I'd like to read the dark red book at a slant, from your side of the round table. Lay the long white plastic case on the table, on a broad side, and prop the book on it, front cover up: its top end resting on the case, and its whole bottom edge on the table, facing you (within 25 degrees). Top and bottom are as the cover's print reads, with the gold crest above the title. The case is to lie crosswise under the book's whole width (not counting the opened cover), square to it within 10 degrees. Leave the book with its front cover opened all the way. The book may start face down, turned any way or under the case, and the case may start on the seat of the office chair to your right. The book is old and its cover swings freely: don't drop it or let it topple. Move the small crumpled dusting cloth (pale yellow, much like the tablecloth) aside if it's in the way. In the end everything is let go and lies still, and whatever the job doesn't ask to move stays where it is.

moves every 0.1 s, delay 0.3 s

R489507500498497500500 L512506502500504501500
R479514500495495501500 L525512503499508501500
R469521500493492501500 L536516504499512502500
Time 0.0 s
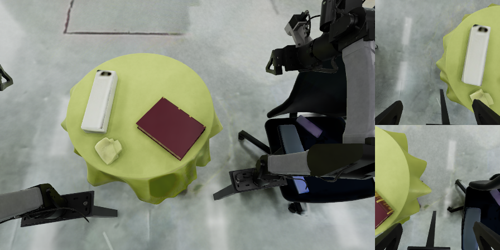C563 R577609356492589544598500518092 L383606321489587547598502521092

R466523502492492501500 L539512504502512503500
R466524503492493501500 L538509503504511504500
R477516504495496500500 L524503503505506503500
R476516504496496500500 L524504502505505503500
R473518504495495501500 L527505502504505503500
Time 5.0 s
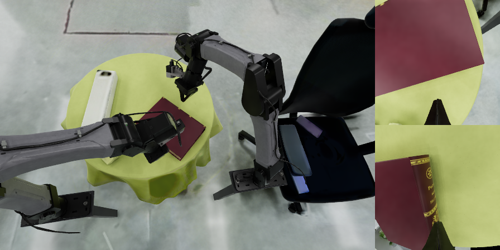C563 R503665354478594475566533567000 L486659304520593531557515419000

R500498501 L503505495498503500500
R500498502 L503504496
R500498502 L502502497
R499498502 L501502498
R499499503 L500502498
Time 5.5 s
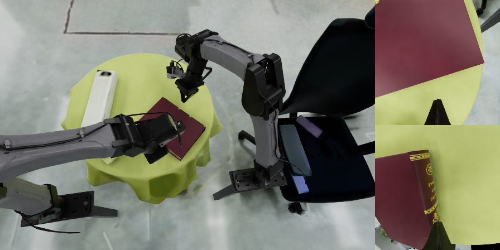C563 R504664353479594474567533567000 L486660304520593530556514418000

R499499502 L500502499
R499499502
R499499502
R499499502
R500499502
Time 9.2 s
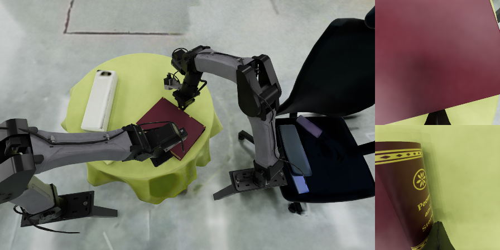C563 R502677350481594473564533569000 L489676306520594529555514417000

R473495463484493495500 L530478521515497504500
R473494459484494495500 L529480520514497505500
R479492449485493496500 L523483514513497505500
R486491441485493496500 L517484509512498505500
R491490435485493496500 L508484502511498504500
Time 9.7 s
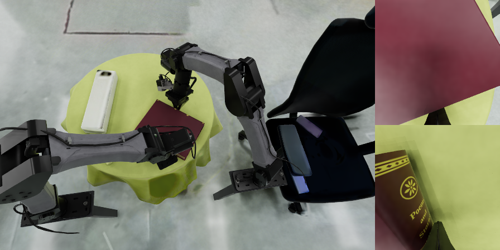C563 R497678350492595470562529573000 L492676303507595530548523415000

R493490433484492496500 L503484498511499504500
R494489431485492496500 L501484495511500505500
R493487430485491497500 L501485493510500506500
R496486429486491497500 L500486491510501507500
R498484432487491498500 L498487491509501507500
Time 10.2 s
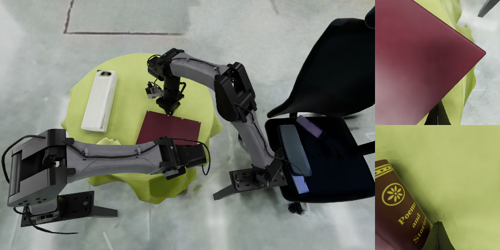C563 R490679341497595468555528579000 L498676295503595532538528412000

R502484434488492498500 L496488492509501508500
R503483437489492499500 L494489492508500509500
R505484441489493498500 L493490494508500510500
R506484446490493498500 L491490497508499510500
R507484454490495498500 L489489503508498509500
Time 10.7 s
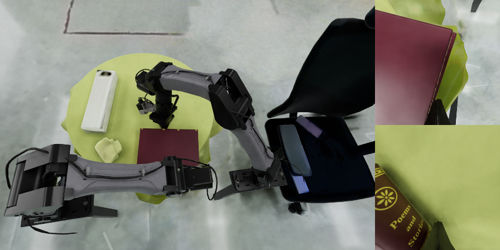C563 R487679326502594465544530585000 L501675282503594533527531409000

R509484458490496498500 L489489506507497508500
R510485461491497497500 L488489508507497508500
R511485462491497497500 L488490509507497508500
R511486462491497496500 L488490508508497508500
R512486466491498496500 L488490511508496507500
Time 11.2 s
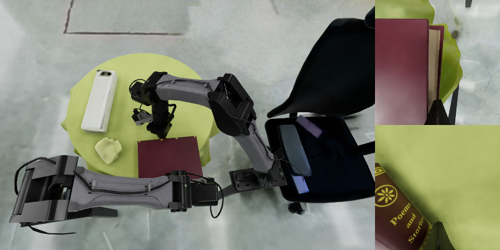C563 R485679316504593465537532587000 L503675275501594533520532407000

R513487466491498495500 L488490511508496507500
R514487466490498495500 L489489511507496507500
R515487464490498495500 L490489510507497507500
R515487466491498495500 L490489511507497506500
R514487468491498495500 L489489513507497506500
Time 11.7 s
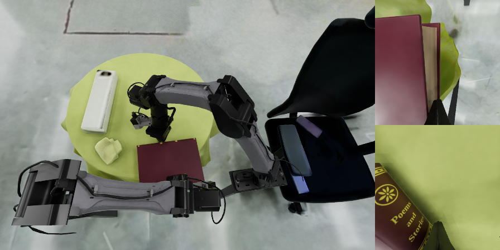C563 R485679313504593465534532588000 L504675273500594533518532407000

R514487470491499495500 L489490515507496506500
R514487471491499495500 L489490516508496506500
R514487471491499495500 L489489516508496505500
R514487471491499495500 L489489516508496505500
R514487471491499495500 L489490516507497505500
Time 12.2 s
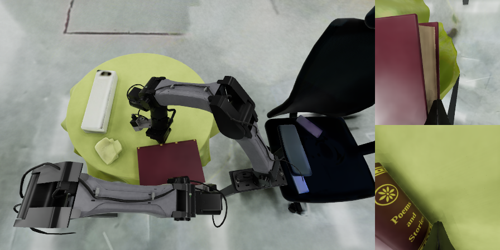C563 R485679311505593464533532589000 L504675271499594533517532407000

R514487471491499495500 L489490516507498505500
R514487471491499495500 L489491515507499505500
R514487471491499495500 L489493514507499504500
R514487471491499495500 L490494515507499504500
R514487471491499495500 L490494515507499504500
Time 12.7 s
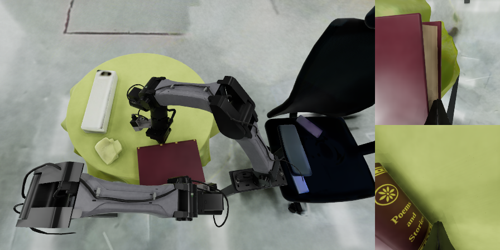C563 R485679311505593464533532589000 L504674271498594533518533407000

R514487481493501495500 L483493523509497504500
R514488490494502496500 L477493530510495504500
R514488496495503496500 L473492535511494504500
R514488500496504496500 L469492539512493504500
R514488503497504496500 L468490542513492503500
R514488501497503496500 L469490540512493504500
R512488499497503495500 L470489540512492504500
R511488497496502495500 L472489539511492503500
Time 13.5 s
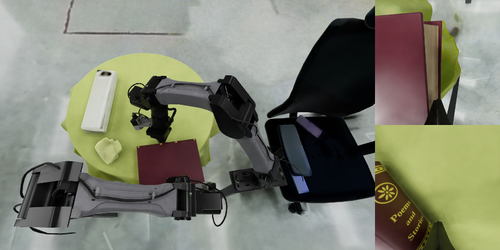C563 R485679313504593464534532588000 L503675272498594534519534408000

R510489497496502494500 L473489539511492503500
R510491495495502494500 L473489537510492503500
R510493492493502493500 L475489533510493503500
R511496488492502492500 L476489529509494503500
R514498486491502492500 L478489526509495502500
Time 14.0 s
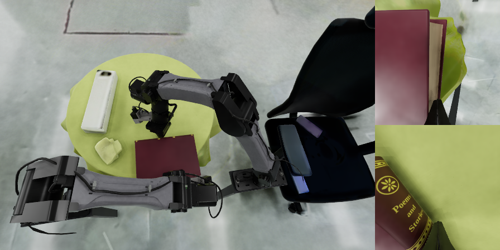C563 R484677318500595469535529589000 L500675277496593536522536409000

R516498485491502492500 L479489525508495502500
R516499484491502491500 L479489524508495502500
R516499484491502491500 L479489524508495503500
R516499484491502491500 L479489524508495503500
R516499484491502492500 L479489524508495502500
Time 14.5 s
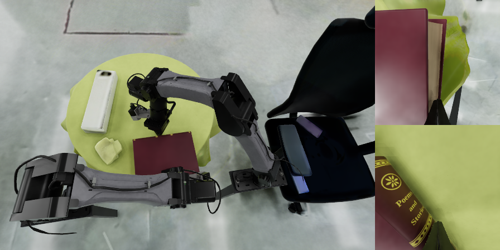C563 R482676320499595470535528589000 L499675279495593537524537410000

R516499485491502492500 L479489524508495503500
R516499484491502492500 L479489524508495503500
R521498476490501491500 L483490516506497502500
R525498469488500491500 L486490509505499501500
R528498464487500490500 L488491504504500501500
R530498460486499490500 L490491501504500501500
R532497457485499488500 L492492498503501500500
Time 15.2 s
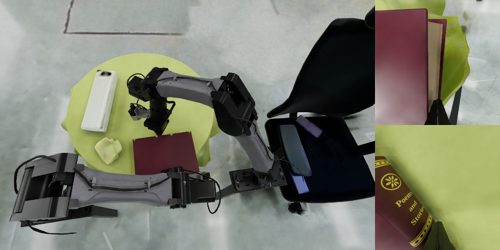C563 R482676320499595470535529589000 L499675279495593537524537410000

R533497455485498487500 L493492496
R532496455485498487500 L493492497502501500500
R533494455486498487500 L494492497
R533493455486498487500 L495492498501501500500
R534493455486497487500 L496492497
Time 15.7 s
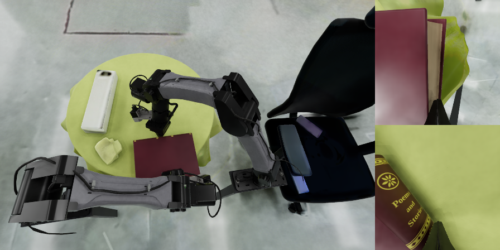C563 R483677318497595469535530589000 L499675277496592538522538410000

R533492456487497487500 L496492499
R531492457487497487500 L496492500
R529491459487497488500 L495492502
R528490461488497488500 L495492504
R528490461488497488500 L495491505
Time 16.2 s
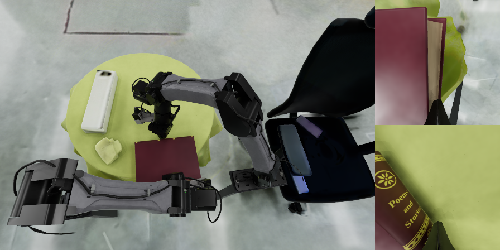C563 R485678316498594467536531588000 L500675275496593538520537409000

R528490461487497488500 L495492505
R528490461487497488500 L495492504
R528490461488497488500 L495492504
R528490461488497488500 L495491505
R519494473491498492500 L496494503
R510497486495499495500 L498497501501500500500
R508497488496499496500 L498497501
R503499501498499498500 L500499492
R498500515500500500500 L502500483500500500500
R498500515 L502500484
R498490517 L502491484
R500481518 L502484482
R500483518 L503471483497499498500
R502491515 L501462484497498497500
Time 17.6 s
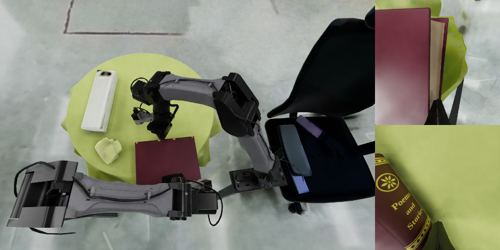C563 R485677316499594465535533588000 L500674274495592540521540411000

R505500511 L496463489498497496500
R504502510 L491465493498496495500
R502503511 L484471501499494493500
R501503512 L482473508499492491500
R501503511 L476481516500490489500
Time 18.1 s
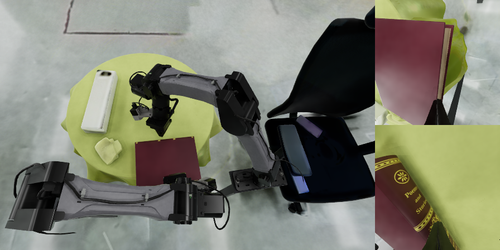C563 R484672318499594465535533588000 L501665274494591541524541412000

R500503509 L469490524500488489500
R499502507 L471496524500489488500
R498501505 L478496524501490485500
R498501504 L483495524501490483500
R498500503 L483495526502489482500
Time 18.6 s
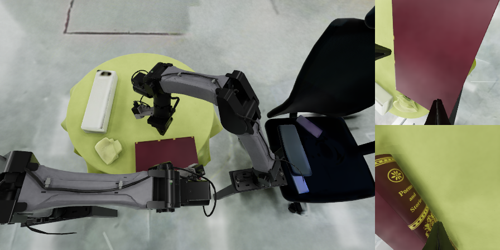C563 R485672319499594465536533587000 L490658281493590544535543417000

R498500502 L492496518501492484500
R498500502 L492497518502493484514
R498500501 L491497520502493484508
R497500501 L484498526503491483505
R498500501 L491495519502494484500
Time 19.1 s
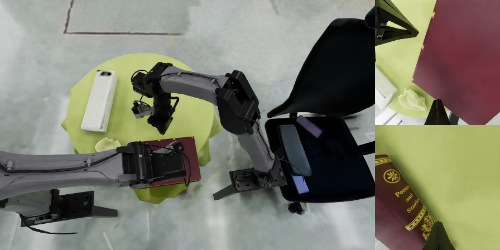C563 R485673320500594466535532588000 L478657293493588547551543426002

R498500500 L493495519503495484522
L492496522503495484522
L485497528504493484511
L492497521503496486500
L496496520504498485525
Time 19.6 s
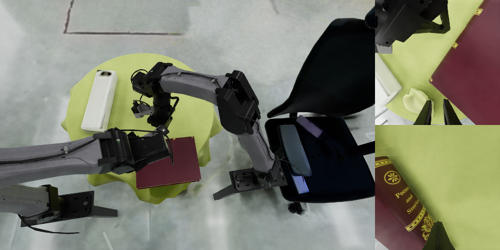C563 R485673321499594467535531588000 L468656303495587549566540436023

L495496522504497484526
L488497528505495483514
L495496521504498484500
L499496520504499483524
L500496523504499482524
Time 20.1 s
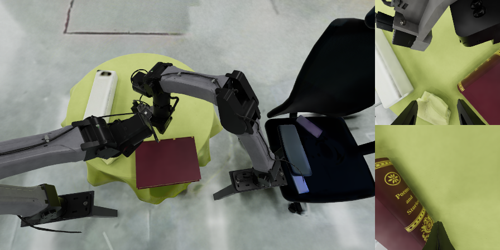C563 R485673321499594467535531588000 L457656314493585553578538449054

L494496528505497481512
L500495522505500483500
L503494522506501483511
L502493526507500482511
L496493532508498481506
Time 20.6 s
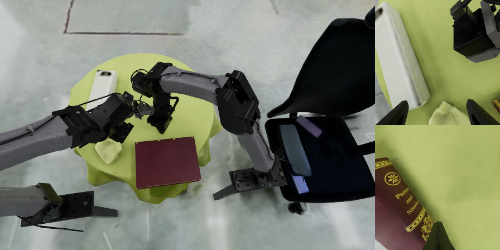C563 R485673321499594467535531588000 L445657325491583555587533464077

L501493525507500483500
L504493525508501483500
L502494529508501483500
L496495535509499482500
L501496528508501485500
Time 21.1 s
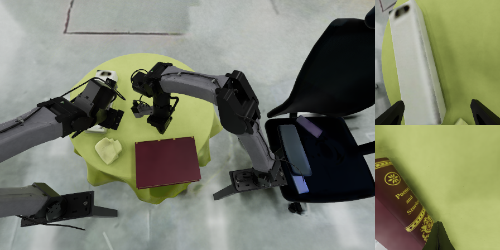C563 R485673321499594467535531588000 L436656335491581557594526478088

R500491500 L505497530508502485500
R500483500501500502500 L504495532509502485500
R500476500 L501494536509500485500
R500474500 L504490534510501486500
R500467500501500503500 L511486533512503486500
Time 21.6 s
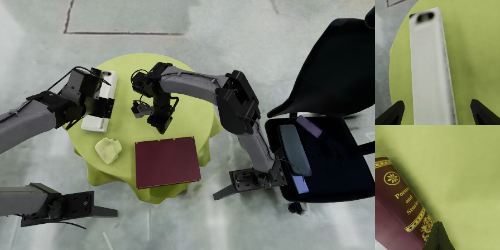C563 R485673321499594467535531588000 L427656344491580559598518491088

R500463500502500504500 L514484532513504486500
R501461499502500504500 L513485531513503486500
R501460498502500504500 L514485529512503487500
R501463499502500504500 L517484526512504488500
R502468499501500504500 L520485523512505488500
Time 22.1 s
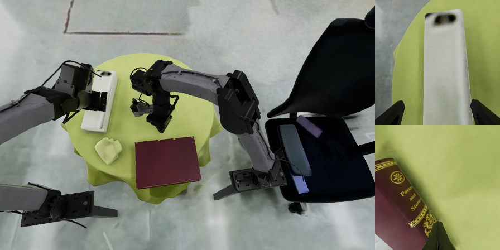C563 R484670321498594467535531588000 L419659350489580559599514500088

R502473498501500503500 L521488521512506489500
R502475498501500503500 L520491519511505489500
R501475498501500503500 L520495517510505489500
R501475498501500503500 L519498515509505490500
R500477499501500503500 L519497513508506490500
